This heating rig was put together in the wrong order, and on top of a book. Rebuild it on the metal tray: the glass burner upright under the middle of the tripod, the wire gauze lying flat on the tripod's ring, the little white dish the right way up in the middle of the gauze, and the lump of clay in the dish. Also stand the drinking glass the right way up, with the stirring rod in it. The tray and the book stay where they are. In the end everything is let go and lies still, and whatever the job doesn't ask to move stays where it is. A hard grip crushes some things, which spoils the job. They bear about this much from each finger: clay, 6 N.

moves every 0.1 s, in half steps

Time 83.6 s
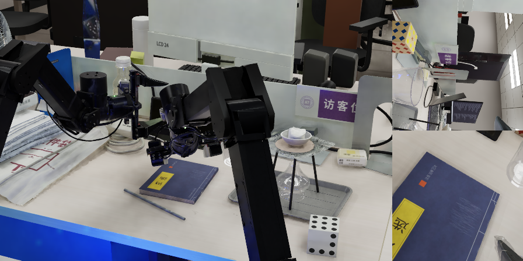C523 R494656581502571570598485512087 L484632615590503543500400507086

R458518452474458496500
R456516452474460496500
R456512452474460496500
R456512450472458496500
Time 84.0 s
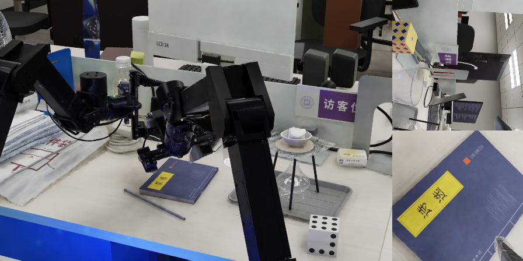C523 R486657572485582556590488541087 L484632615590503543500400507086

R460514452474460496500
R464520455475464494500
R473526460478472495500
R479524465480478497500
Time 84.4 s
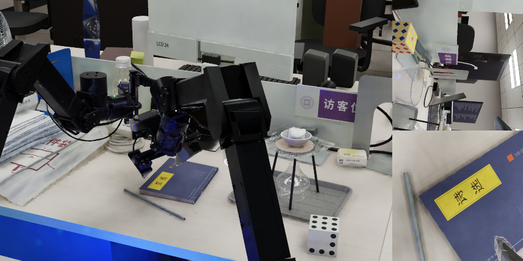C523 R480657566477587543580492560087 L484632615590503543500400507086

R482520471482480498500
R483520474484482498500
R483520474486484498500
R485518476488488498500
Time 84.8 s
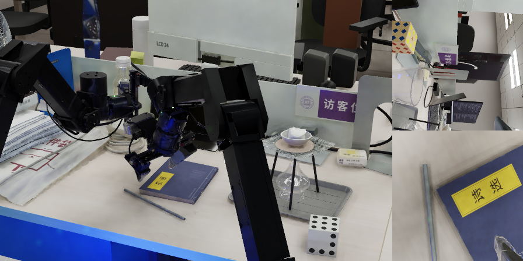C523 R477657563474590536574495567087 L484632615590503543500400507086

R487518478488488498500
R487518478486488498500
R487518478486488498500
R491518481488492498500
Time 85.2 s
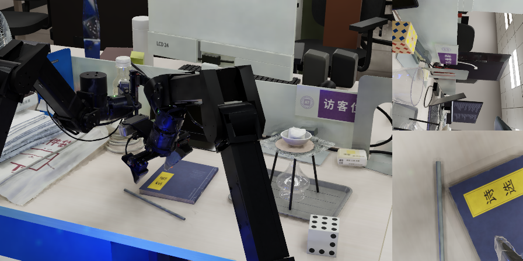C523 R475657562473591531569497572087 L484632615590503543500400507086

R494518485492494499500
R499516490492498499500
R499516490492498499500
R499516490494498499500
